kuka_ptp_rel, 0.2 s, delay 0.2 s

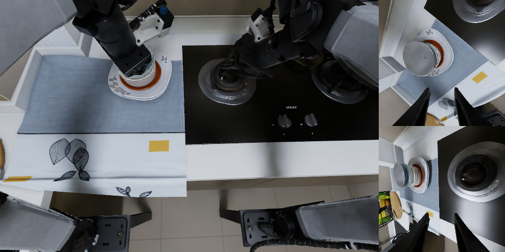R joints 7 95 79 -49 -27 19, 379 -130 168, 32 49 -81, -2 -85 -52, 46. L joints -23 102 100 -71 -7 30, 370 110 201, 32 -1 -95, -76 -60 -25, 46. Camera 61 -1 543, 39 -3 -92, -4 -100 2

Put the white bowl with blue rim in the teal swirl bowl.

R: GRIP(46.4)
L: GRIP(46.3)
